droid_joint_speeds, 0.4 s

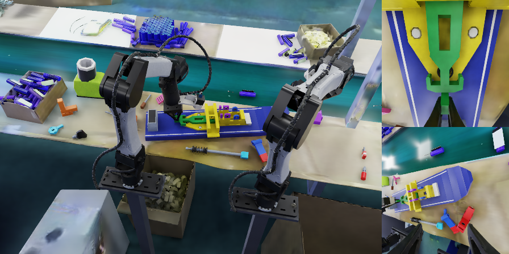R joints -29 81 72 -71 -35 -19, 281 -268 189, 41 43 -81, -2 -88 -48, 64. L joints -15 93 59 -53 7 61, 270 127 53, 3 -12 -99, -97 -23 0, 10. Camera -579 -89 970, 66 12 -74, 19 -98 0

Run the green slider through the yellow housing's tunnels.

[0.00, 0.00, 0.00, 0.00, 0.00, 0.00, 0.32, -0.07, 0.04, 0.05, 0.00, 0.00, -0.07, 1.00]
